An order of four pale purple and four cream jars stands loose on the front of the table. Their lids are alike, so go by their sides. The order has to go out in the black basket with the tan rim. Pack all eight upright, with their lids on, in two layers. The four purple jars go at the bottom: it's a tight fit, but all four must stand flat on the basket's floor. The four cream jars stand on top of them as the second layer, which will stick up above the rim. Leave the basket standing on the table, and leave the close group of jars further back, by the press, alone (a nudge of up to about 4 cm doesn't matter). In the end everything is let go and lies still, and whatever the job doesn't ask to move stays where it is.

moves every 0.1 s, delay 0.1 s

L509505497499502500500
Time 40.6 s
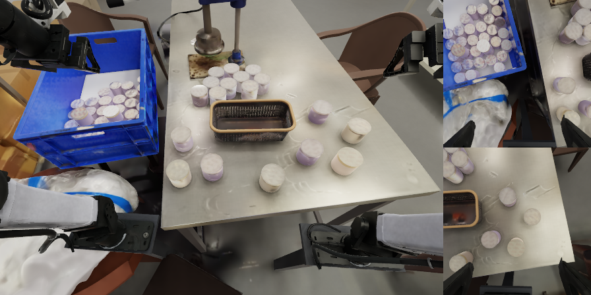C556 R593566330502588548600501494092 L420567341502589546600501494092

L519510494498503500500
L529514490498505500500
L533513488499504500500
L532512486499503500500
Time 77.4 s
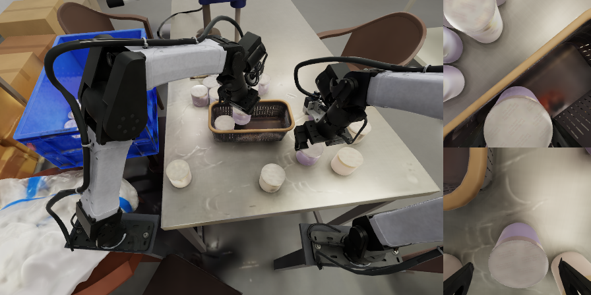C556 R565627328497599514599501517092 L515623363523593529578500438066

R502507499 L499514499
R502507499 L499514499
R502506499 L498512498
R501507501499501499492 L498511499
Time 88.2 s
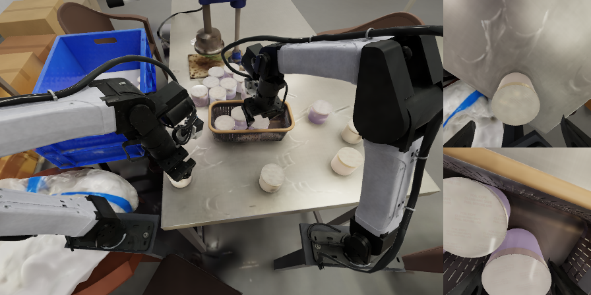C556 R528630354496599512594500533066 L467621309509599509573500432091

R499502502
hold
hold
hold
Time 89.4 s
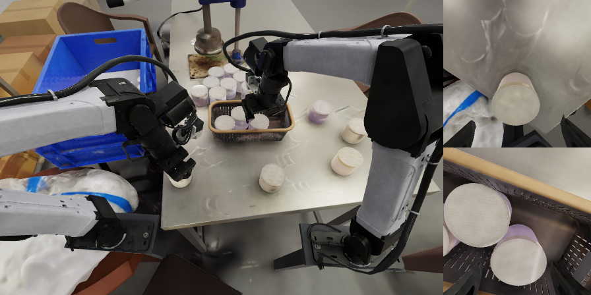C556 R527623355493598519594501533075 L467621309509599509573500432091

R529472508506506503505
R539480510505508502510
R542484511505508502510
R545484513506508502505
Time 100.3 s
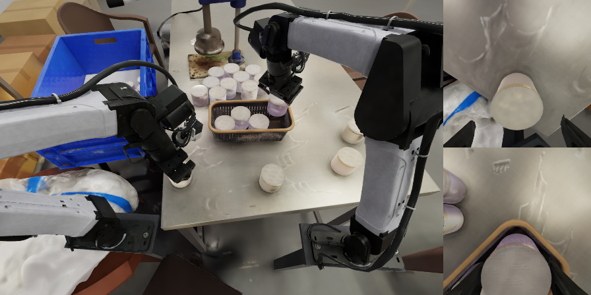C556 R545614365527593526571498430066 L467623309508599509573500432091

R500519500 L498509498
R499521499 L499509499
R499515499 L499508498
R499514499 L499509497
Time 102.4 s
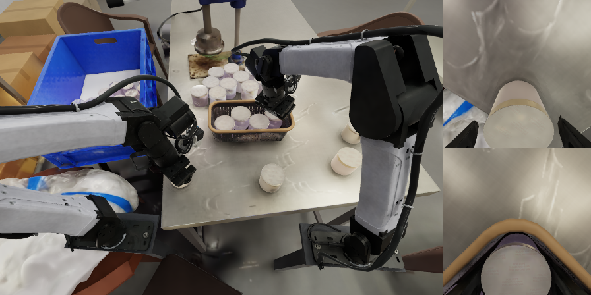C556 R544630364527593526572498430066 L466631309508599509573500432085

hold
hold
hold
hold
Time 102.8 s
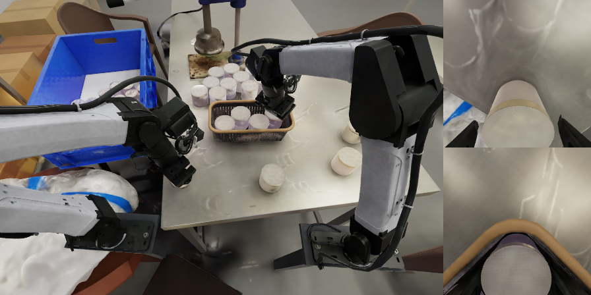C556 R544630364527593526572498430066 L467631309509599509573500431085

R500499501501500501514 L505492505503500497473
R500498501501500501507 L510484510506500494473
R501498499 L509484510506500495488
R501498499 L508485509505500495493
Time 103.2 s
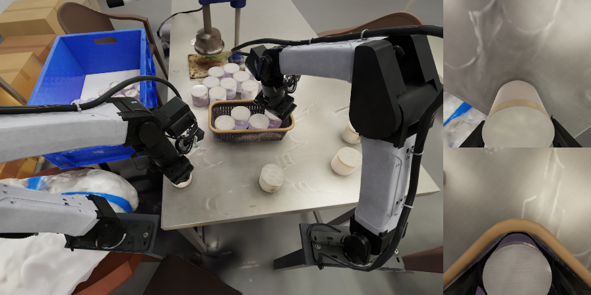C556 R544630364527592527572499430074 L467631309509599509573500431066

R501498499 L508486508504500496493
R501498499 L508486508504500496493
R501488499502500501500 L509480509507499493483
R500478500505500503500 L510474510509499491490
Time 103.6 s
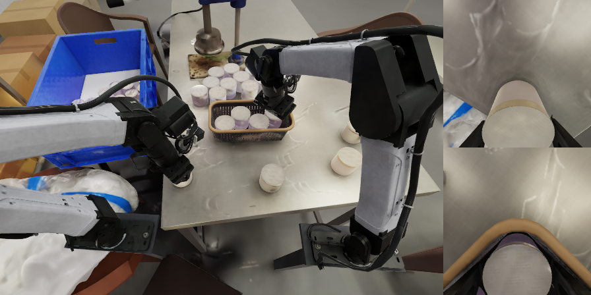C556 R544630364527592527572499430073 L467630309510599510572499431066

R500466500508500504500 L511457512508499493490
R500455500510500505500 L511445512505499496490
R513451498508494504509 L518436521504499497490
R526453495504488502509 L524434529505498497490
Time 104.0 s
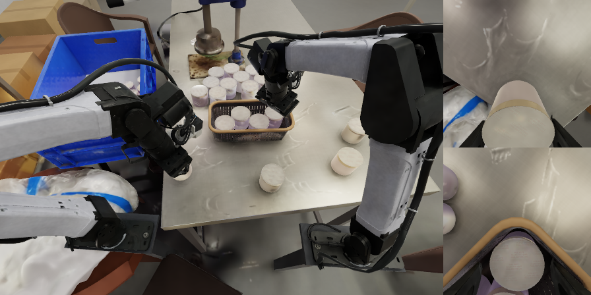C556 R544623364524592532572505431075 L469619311513598513572499431066

R536465492501483500514 L528451534504498498490
R542476492500481499510 L529467534503498500490
R540485491498480498505 L526477533
R537490490498478498500 L526484534
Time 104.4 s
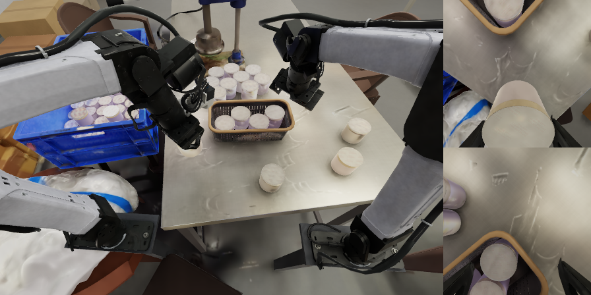C556 R556613362521590538579507439090 L478604320515598515572499431066

R536491490498478499500 L528487536502498500490
R537491489499478499500 L528491537502497501490
R536491490499477499500 L527493538501497501490
R535492490500477499500 L526494538502497501490
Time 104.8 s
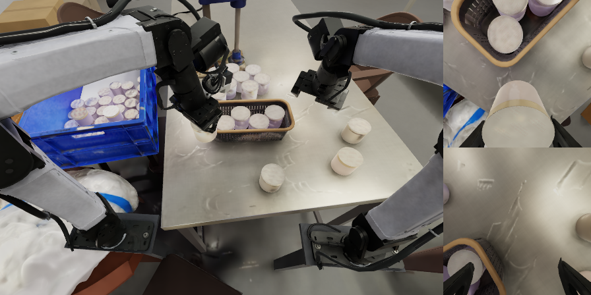C556 R572612359517591539589503454091 L489602332514598514572500431066

R534493491500477499500 L526494539502497501490
R534494490500476500500 L525494538502497501490
R534494491500476500500 L525494538502497501490
R533494491501476500500 L523495535502497501490
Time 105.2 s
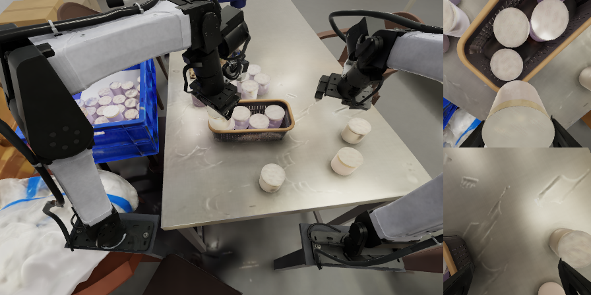C556 R585612356513591539594501466091 L498602342512598513573500431066

R532494492502475500500 L511507526500497501490
R532495492503475500500 L498518518497497502490
R530494493503475500500 L491524513495497503490
R529497493504475500500 L493518510497498502490
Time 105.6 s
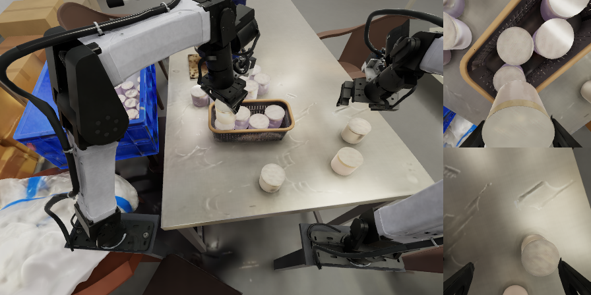C556 R601612353508591540599499484091 L501606349510599510575500433066

R526499495504476500500 L497511505
R522502496503478500500 L498506501
R512502500503482501500 L498505500
R500507502501487502500 L498505501
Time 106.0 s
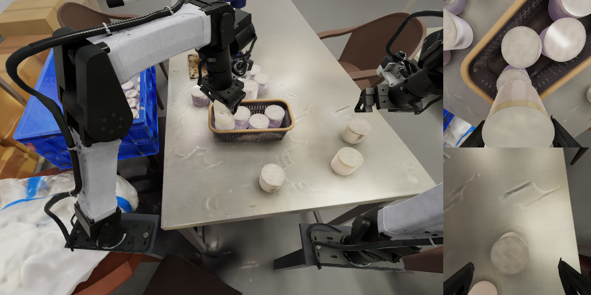C556 R611613350503591541600497499091 L501608350509599510575499433066

R493509503500491503500 L498504501
R491511502499494503500 L498504501
R492513500498495504500 L498503501
R492513499498496504500 L498503501
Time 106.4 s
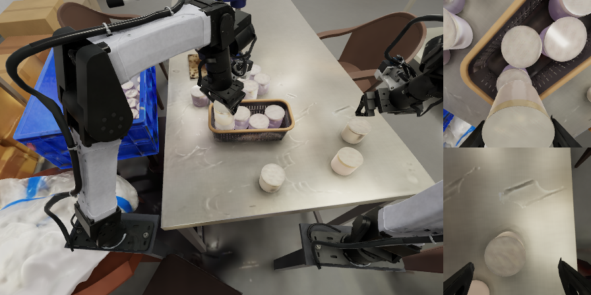C556 R611616350501592540600497505091 L500608350509599509575499434066

R491512499499496503500 L499502500
R490511499499497503500
R490511499498497503500
R490510500498497503500
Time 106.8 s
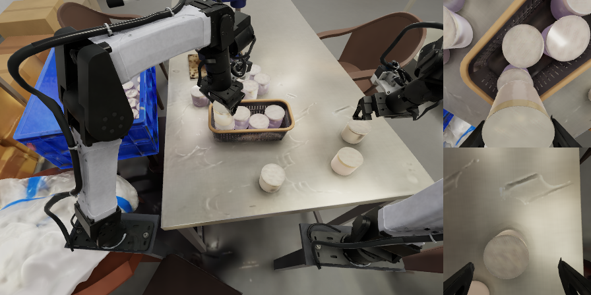C556 R610619349500592538600498505091 L500609350509599509575499434066

R492508500499497503500
R494505500499498503500
R494503501500498503500
R495503501500498502500
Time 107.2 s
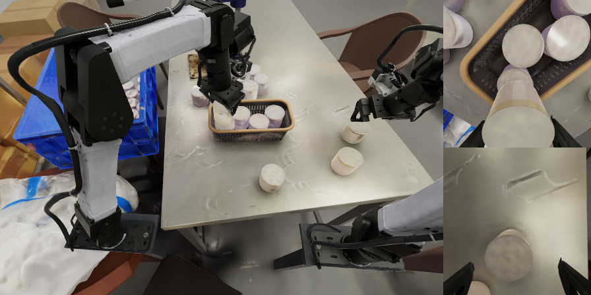C556 R610620349499593537600498506091 L500609350509599509575499434066

R494503501500498502500
R495502501500498502500
R495502501
R496501501
R497500501
hold
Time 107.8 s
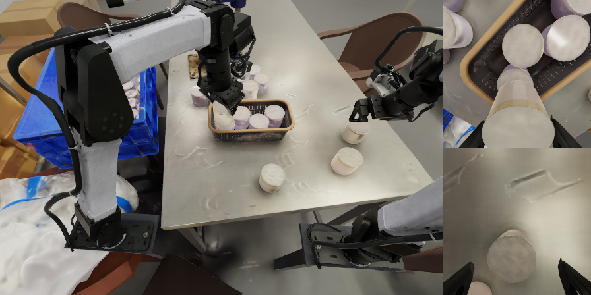C556 R609621349498593537600500507091 L500609350509599509575499434066

hold
hold
hold
R497508498 L500504503
R494514496499500501500 L500507504
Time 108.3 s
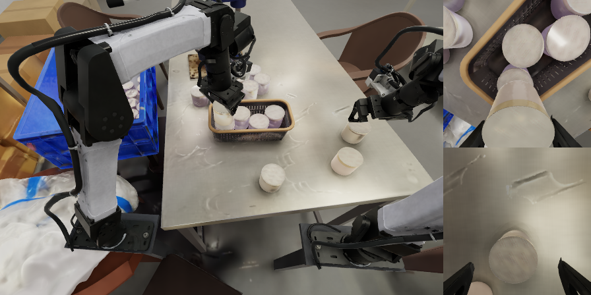C556 R608621349497593537600500508091 L500609350509599509575499434066

R493516494 L499508505
R496513496 L498509504
R499512498 L498507504
R500511499 L499506504
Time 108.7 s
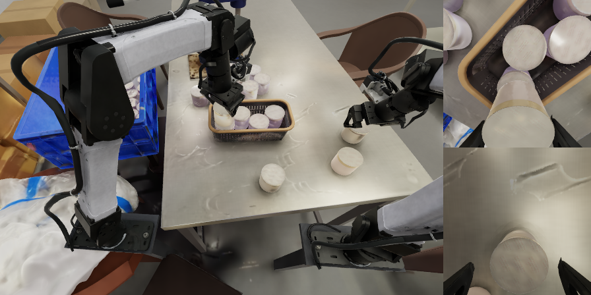C556 R606627348496593537600500509091 L500612351509599509575499434066

R500510499 L499505503
R500508499 L499505503
R501506501500501500493 L499506502
R502505504501501500493 L499507502
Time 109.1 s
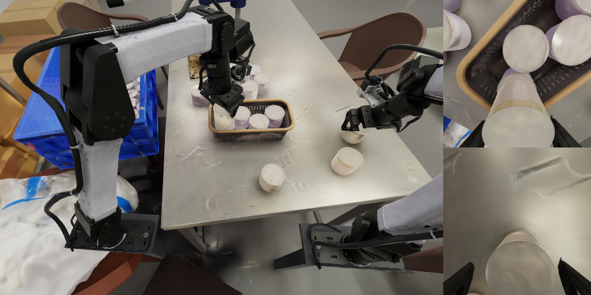C556 R606630348496593536600501509089 L500613351509599509575499434066

R502504503 L498506502
R501503501 L498503502
L499501502
L499501502
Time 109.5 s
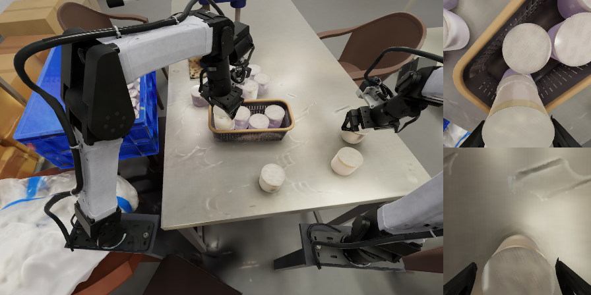C556 R607631349496593537600500509085 L500614351508599509575499434066

L499501502
hold
hold
hold
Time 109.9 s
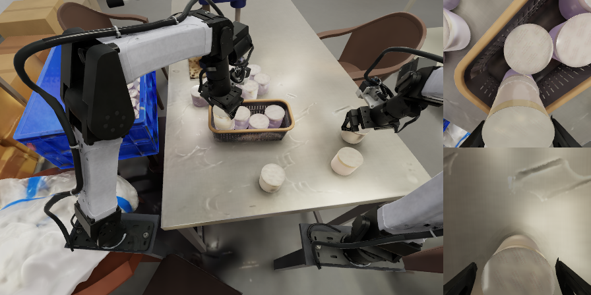C556 R607631349496593537600500509085 L500615352509599509575499434066

hold
hold
R503489506503501498473 L501499500500500500527
R506478512507501497473 L500497500500500499527
R506478512506501497488 L500497500500500499518
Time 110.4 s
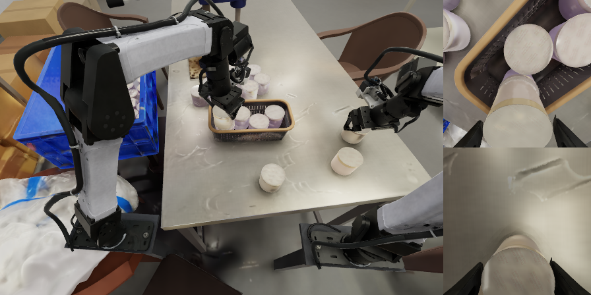C556 R607631349496593537600500509066 L500615352509599509575499434091

R505479512506501497493 L500497500
R506479512506501497493 L500497500
R506479512506501497493 L501497500
R505479512506500497490 L500497500
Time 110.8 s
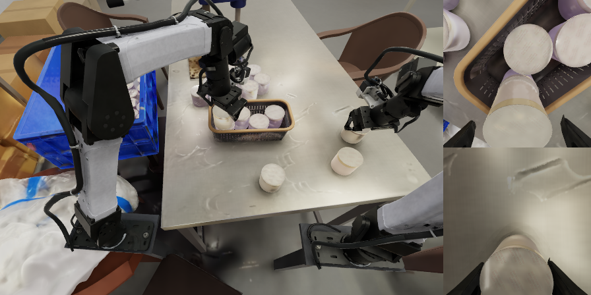C556 R607631349496593537600500508066 L500615352509599508575499434091

R505479512506500497490 L500498500
R505471511509500496490 L500488500503500498500
R504465508510500495490 L500479500505500497500
R499456507508494496490 L500469500507500495500
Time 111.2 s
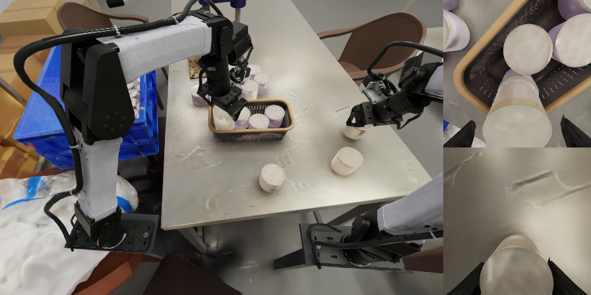C556 R608626351498591542600498508065 L500615352509599508575499434091

R494452505504487498490 L500461500508500493500
R484455507502481499490 L497462497508500494500
R475458509504477499490 L494468495506500496500
R474468508504479499490 L492477495504500497500
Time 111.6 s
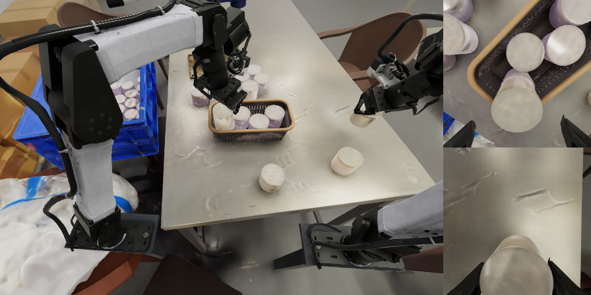C556 R606612352495590543598497518065 L500606352515598514575499434091

R468474507503479499490 L490482493503500498500
R464478507502479499490 L488483492503500499500
R465481507502481499490 L490482493503500499500
R464485507502481500490 L489482492504500498500
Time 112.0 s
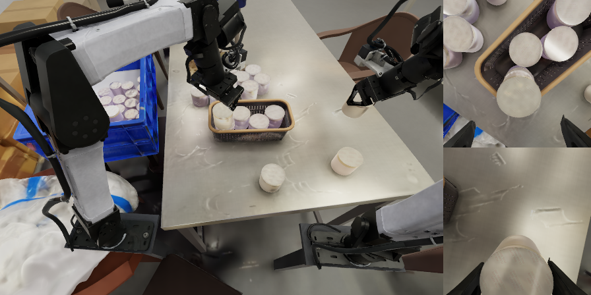C556 R595605354487590542593496537065 L498602350517597517575499434091

R462488507502481500490 L486484490504500499500
R464491506501482500490 L486486491503500499500
R462495506500481501490 L485487491504500498500
R460498506499481500490 L483490490504499498500
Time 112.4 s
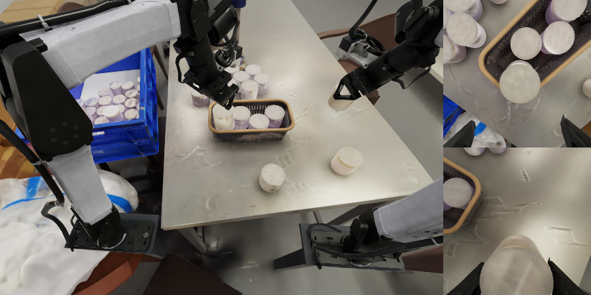C556 R583600356481589541585494553065 L494598348518597519575499433091

R464502506499482501490 L484492489504500499500
R462505506498482501490 L484491489504500498500
R461506506498481500490 L483492489505500498500
R463506506498482500490 L483492490504500499500
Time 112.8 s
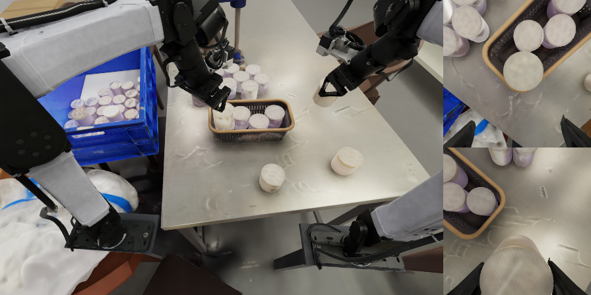C556 R571598358474589538574493567065 L489597344519596521575500434091

R461507505498481501490 L484492489504500499500
R461507506498481500490 L483495489504500499500
R463507505498482500490 L484497490504500499500
R461507505498481500490 L483496489504500498500
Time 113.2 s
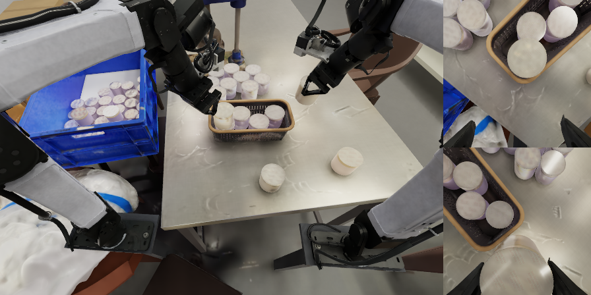C556 R558598360468589532560493579065 L484596341521595524575500434091

R460507505498481500490 L482496489504500498500
R463507505498482501490 L484496489503500499500
R462508504497481501490 L485496489503500498500
R461507505497480500490 L485497489503501498500
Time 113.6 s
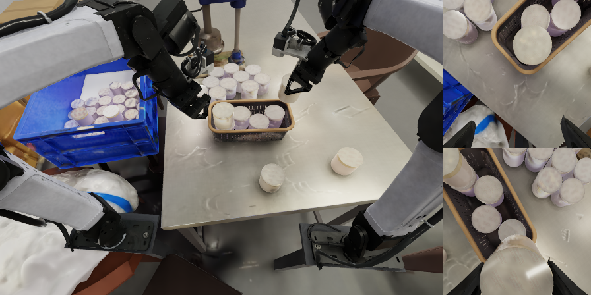C556 R546598362464590525546493589065 L479596338522594527575501434091

R463507505498482500490 L486498489503500499500
R460508505499481501490 L487497490504501498500
R460508504498481500490 L486498489503501498500
R463509504498482500490 L487499490
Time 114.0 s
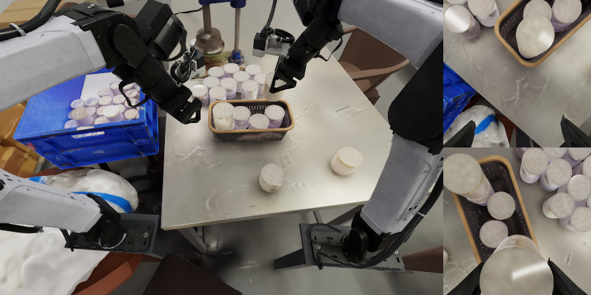C556 R534597364461590518529493595065 L474595334524593530575502434091

R462510504498481500490 L487498490503501498500
R465509504498482500490 L487499489503500499500
R467509504499483501490 L488499489
R477517500497488500490 L492504494500501499500
